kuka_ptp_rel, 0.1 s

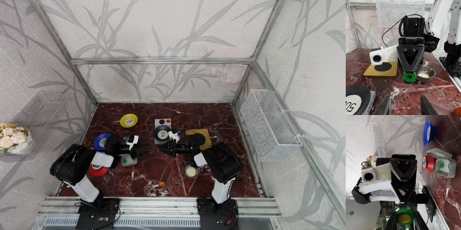R joints 28 103 30 70 -62 89, 256 -7 159, 2 100 -2, -3 -2 -100, 23. L joints -17 100 25 72 69 -1, 260 60 157, 6 -100 -2, -100 -6 5, 37. Camera -107 -85 905, 63 1 -78, 1 -100 -1

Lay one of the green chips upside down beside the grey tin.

R: PTP_REL {A1 1.86, A2 -3.02, A3 0.72, A4 -9.84, A5 3.25, A6 -2.67}
R: GRIP(18.3)
L: PTP_REL {A1 1.23, A2 -4.35, A3 -1.27, A4 -5.26, A5 -2.24, A6 0.15}
L: GRIP(37.9)
